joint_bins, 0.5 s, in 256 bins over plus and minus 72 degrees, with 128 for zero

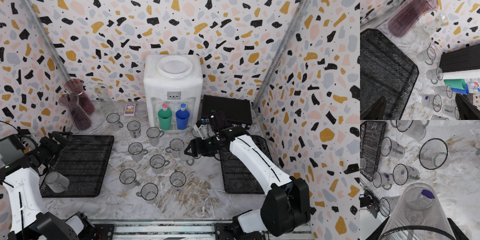R joints 21 82 68 -51 -30 11, 281 -116 184, 18 59 -79, 31 -80 -52, 71. L joints 41 62 52 -33 40 -26, 291 415 225, 85 -11 -51, 36 -59 72, 97. Camera -127 -31 872, 65 -3 -76, -1 -100 4

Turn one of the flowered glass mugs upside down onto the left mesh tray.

135 137 107 205 91 145 139 107 111 88 214 162 68 254
